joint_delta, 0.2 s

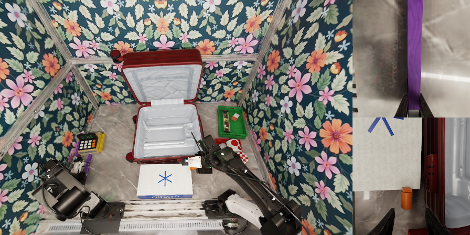R joints 30 56 47 -58 -13 -62, 173 -167 140, 21 38 -90, 97 1 24, 44. L joints 54 73 33 -39 10 46, 145 460 22, 21 4 -98, 12 -99 -2, 14. Camera -135 -72 897, 64 0 -77, -2 -100 -2

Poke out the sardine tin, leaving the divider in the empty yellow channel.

R500500500500500500501 L454530534538519448486
